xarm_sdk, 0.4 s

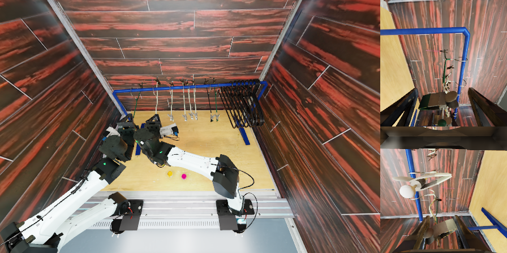R 357 105 346, 100 -1 -4, -4 -1 -100, 46. L 335 221 353, 100 7 3, -3 -3 100, 90. Camera -47 -63 796, 62 0 -79, -1 -100 0
right.set_servo_cartesian([357.2, 105.2, 346.3, -92.2, -0.7, -90.5])
right.set_gripper_position(434)
left.set_servo_cartesian([334.6, 220.8, 353.5, 88.3, -1.5, 94.1])
left.set_gripper_position(841)

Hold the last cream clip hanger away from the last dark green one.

right.set_gripper_position(395)
left.set_servo_cartesian([334.5, 220.2, 349.2, 88.8, -1.6, 93.9])
left.set_gripper_position(840)
